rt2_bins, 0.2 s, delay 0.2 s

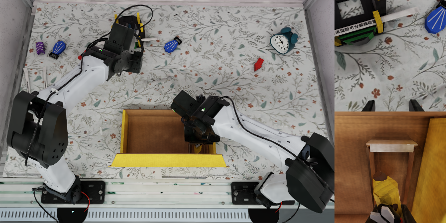R 170 -97 60, -3 -2 -100, 0 -100 2, 24. L 437 124 89, 50 -18 -85, -23 -97 7, 36. Camera -6 11 867, 31 -1 -95, 1 -100 1

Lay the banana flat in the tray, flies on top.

0 128 128 124 128 128 128 200 128 128 128 128 128 128 155
